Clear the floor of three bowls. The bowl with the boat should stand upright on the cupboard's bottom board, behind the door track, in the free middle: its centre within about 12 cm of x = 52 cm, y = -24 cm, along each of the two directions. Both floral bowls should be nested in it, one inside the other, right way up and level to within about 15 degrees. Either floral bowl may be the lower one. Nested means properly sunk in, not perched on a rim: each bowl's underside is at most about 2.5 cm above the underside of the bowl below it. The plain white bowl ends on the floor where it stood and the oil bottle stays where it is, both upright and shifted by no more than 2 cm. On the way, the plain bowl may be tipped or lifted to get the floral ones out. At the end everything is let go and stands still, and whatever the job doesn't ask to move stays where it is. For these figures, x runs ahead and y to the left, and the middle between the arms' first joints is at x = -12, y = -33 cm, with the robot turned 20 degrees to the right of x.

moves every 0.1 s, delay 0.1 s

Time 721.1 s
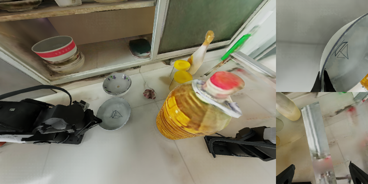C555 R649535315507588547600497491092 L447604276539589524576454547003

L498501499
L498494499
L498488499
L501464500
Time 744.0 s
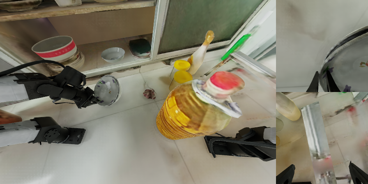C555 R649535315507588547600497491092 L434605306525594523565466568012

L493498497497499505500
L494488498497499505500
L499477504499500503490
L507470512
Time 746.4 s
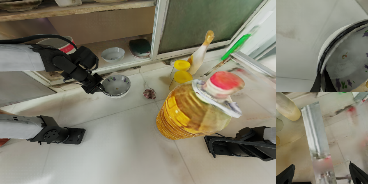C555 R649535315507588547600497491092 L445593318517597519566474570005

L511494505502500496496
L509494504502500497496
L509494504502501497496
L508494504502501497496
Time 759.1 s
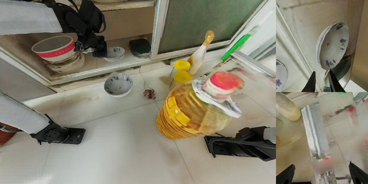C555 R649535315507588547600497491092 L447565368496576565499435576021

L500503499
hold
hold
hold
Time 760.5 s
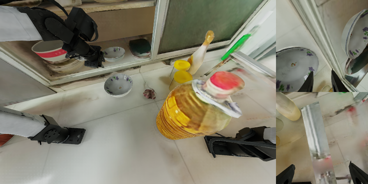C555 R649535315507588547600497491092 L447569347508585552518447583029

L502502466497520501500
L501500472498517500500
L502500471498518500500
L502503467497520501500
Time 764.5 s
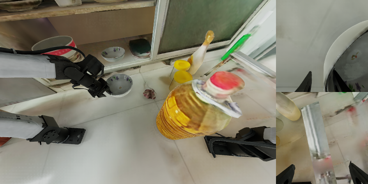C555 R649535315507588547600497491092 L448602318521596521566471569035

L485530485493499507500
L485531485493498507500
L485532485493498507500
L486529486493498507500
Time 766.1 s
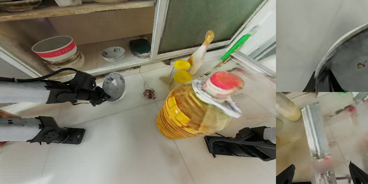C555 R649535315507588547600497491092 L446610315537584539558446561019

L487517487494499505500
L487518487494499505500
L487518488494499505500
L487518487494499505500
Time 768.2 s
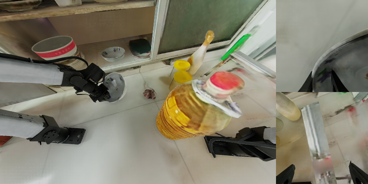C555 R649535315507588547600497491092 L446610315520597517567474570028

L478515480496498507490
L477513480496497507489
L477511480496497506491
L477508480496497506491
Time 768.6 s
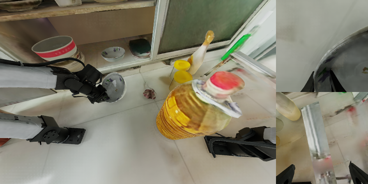C555 R649535315507588547600497491092 L445609312522596519567471569022

L478506481496497506492
L479504482496498506493
L481503484497498505494
L484505488497498505494
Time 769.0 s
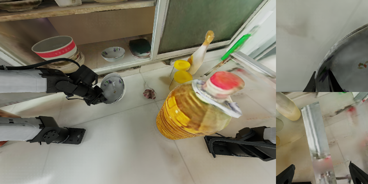C555 R649535315507588547600497491092 L442607309522595520566470569018

L487506492497498505495
L488508494497498505506
L489508494497498505500
L489508494497498505500
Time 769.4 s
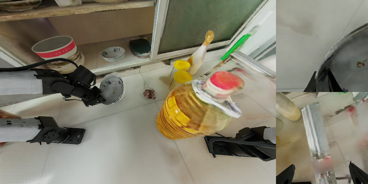C555 R649535315507588547600497491092 L441607308522595520566470569017

L489508494497498505500
L489507494497498505500
L489508494497498505500
L487506493498498504490
L486505491499498504490
L489498494499498503490
L492493497499498503494
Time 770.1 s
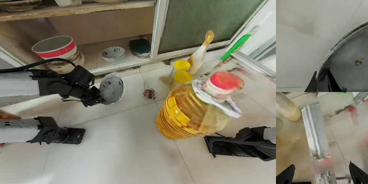C555 R649535315507588547600497491092 L440605307523595521566468568015

L497484503499498503492
L503476510501498502493
L511470525502498500488
L518467538504498499489
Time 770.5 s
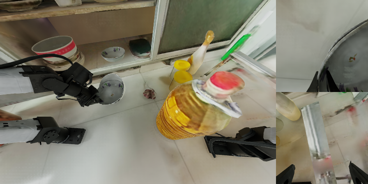C555 R649535315507588547600497491092 L439601306521596518567472569010

L517475539504498499492
L509491528
L505497520
L505497520502499502500
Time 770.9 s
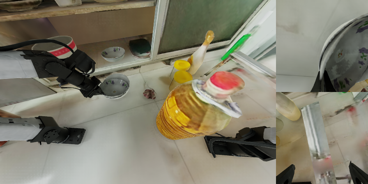C555 R649535315507588547600497491092 L444594314522596519566471570003

L505498520503499502497
L504498520503499502497
L503497518503499502497
L502495516503498501497
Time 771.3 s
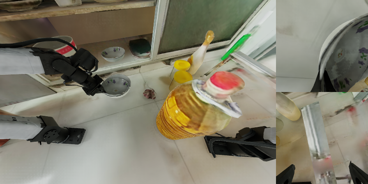C555 R649535315507588547600497491092 L446595317522596518566472569003

L502493516503498501497
L503492516503498501497
L503492515504498501497
L503492514504498500497
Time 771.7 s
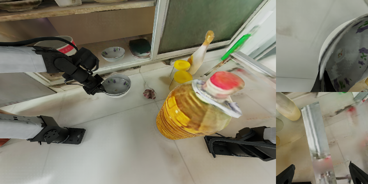C555 R649535315507588547600497491092 L446595318521596518567472569003

L502492514504497500497
L502493514504497500497
L502493514504498500497
L502493514504498500497
L502493512504498500497
L502493512504498500497
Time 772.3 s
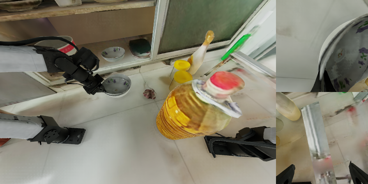C555 R649535315507588547600497491092 L446595318521596517567473569003

L501493511503498500497
L501494509503498500497
L501494507503498500497
L501494505
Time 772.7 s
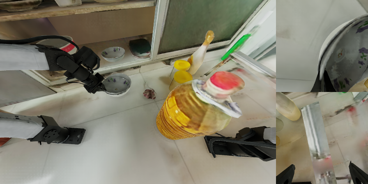C555 R649535315507588547600497491092 L446595320520596518566473570003

L502495504
L503495502
L504495501
L504495501
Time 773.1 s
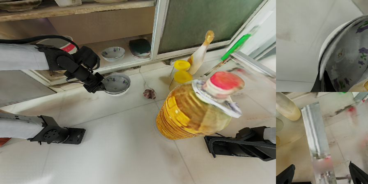C555 R649535315507588547600497491092 L445594321518596520566473570003

L504496500
L503497499
L503498499
L503498499
L503498499
L503498499
L503498499
L502498499
L502498500
L502487497504502496497
L501476494507502493497
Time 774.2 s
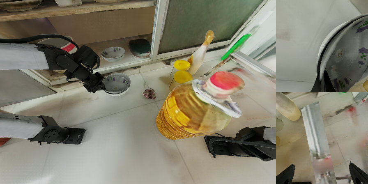C555 R649535315507588547600497491092 L446594321519596521565472571003

L501460491511502489497
L499454487513503488497
L502452494511500490497
L506452504509496492497
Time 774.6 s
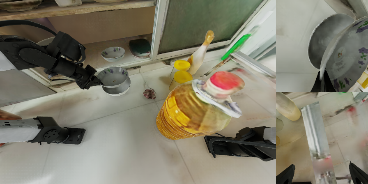C555 R649535315507588547600497491092 L446578320531588535561453564003

L514456522507491495497
L520457534507486496497
L520473541505483499497
L517491541503481501497
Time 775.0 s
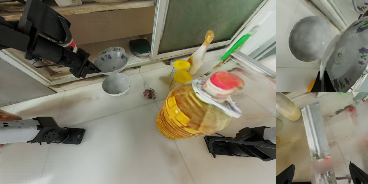C555 R649535315507588547600497491092 L452561327537581546551441563003

L514502539502482503497
L515502541503481503497
L516499543505481502497
L515498541506481502497
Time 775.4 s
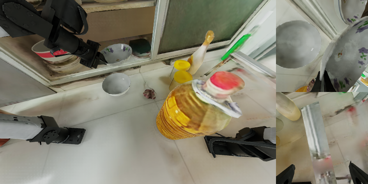C555 R649535315507588547600497491092 L458559338528581552541441570003

L514499541506480502497
L514499543506480503497
L512500540505481503497
L511501539506480504497
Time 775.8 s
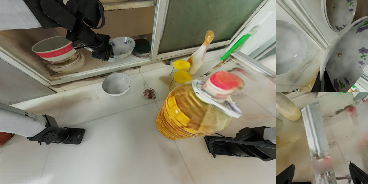C555 R649535315507588547600497491092 L465557351520578559528437573003

L511501539506479504497
L510502536506481504497
L492504534505481504497
L474505532505482504497
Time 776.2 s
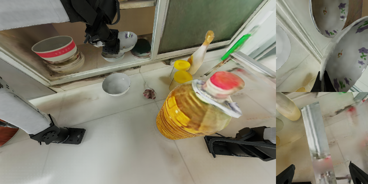C555 R649535315507588547600497491092 L470556362510576564516435574003

L468505530505484504497
L461507533504484505497
L462510533503485506497
L466513530502487506497
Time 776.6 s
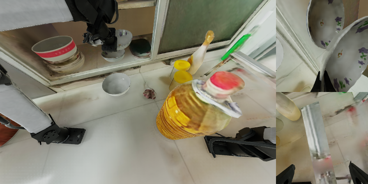C555 R649535315507588547600497491092 L463557369503575566507434574003

L476512522502490505497
L482514517502492505497
L485515515502493505497
L484519514502494505497
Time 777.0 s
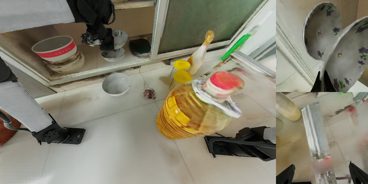C555 R649535315507588547600497491092 L458558375498574567502433574003

L481523512500493506497
L481526509498494507497
L481530506497494508497
L483531506497494508497
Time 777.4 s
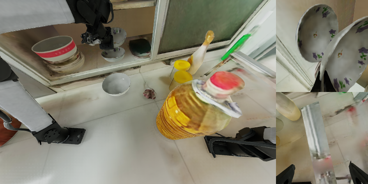C555 R649535315507588547600497491092 L456558378498572569499431572003

L483532506497494508497
L483530506497494508497
L483527504498495508497
L485525503498495507497
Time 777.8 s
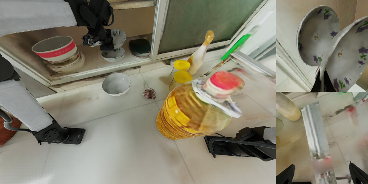C555 R649535315507588547600497491092 L455561379497572569498431572003

L485523502498495507497
L486521501498495507497
L486520502498495507497
L486520502498495507497
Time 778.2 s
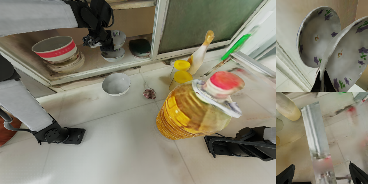C555 R649535315507588547600497491092 L455562379497573569498431573003

L488517502498496507497
L491512501499497505497
L495506500499499503497
L498501500
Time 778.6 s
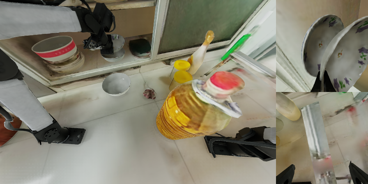C555 R649535315507588547600497491092 L452567380490574567499433574003

hold
hold
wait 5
L498513504499501499497
L495527507499502498497
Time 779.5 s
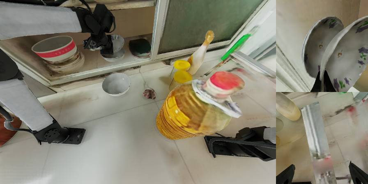C555 R649535315507588547600497491092 L451567380490573567499432574003

L495528505497502498497
L497530497493502500497
L503523495492503499497
L505520494494503499497
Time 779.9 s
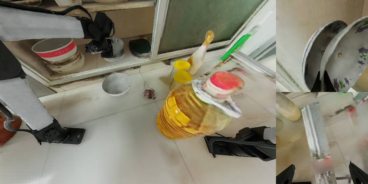C555 R649535315507588547600497491092 L449574383490574567498433574003

L504521495496502499497
L503518496497502499497
L503516496498502499497
L503512496
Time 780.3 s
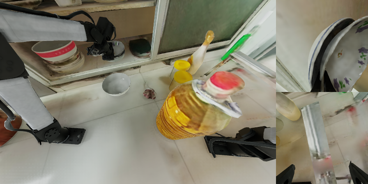C555 R649535315507588547600497491092 L449578382490576565499435576003

L503508496
L502505497498502499514
L502504498498501499506
L502502498497501499507
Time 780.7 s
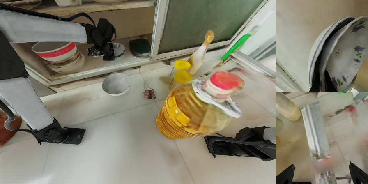C555 R649535315507588547600497491092 L450579383491575566498434575009

L503502496496502500500
L504493492497502499500
L505486487497502499500
L507471474498502499509
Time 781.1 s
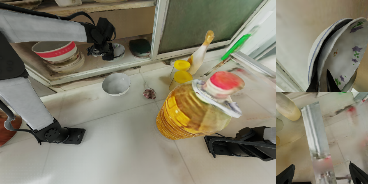C555 R649535315507588547600497491092 L449578382490576564499435576013

L509456462499502498509
L510460468500502497505
L514471482502502495500
L509487493501501496500
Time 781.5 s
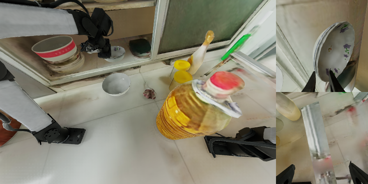C555 R649535315507588547600497491092 L449569374489576564500436577021

L506497493
L506497493
L506498493
L507496494
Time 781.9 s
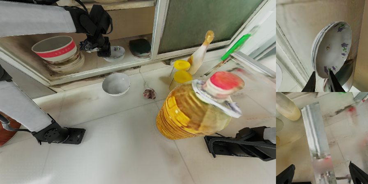C555 R649535315507588547600497491092 L449568374489576564499436577021

L507496496
L505495497
L503495499
L502496499
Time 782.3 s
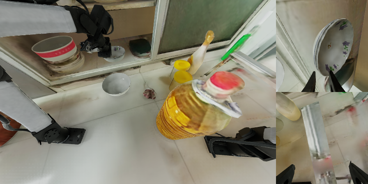C555 R649535315507588547600497491092 L450567373491577563499436577021

L501498500
hold
hold
hold
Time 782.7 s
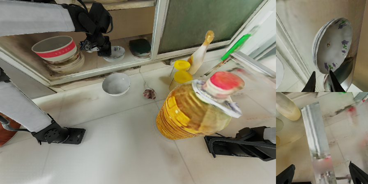C555 R649535315507588547600497491092 L451566373492577564499436577021

hold
hold
hold
hold
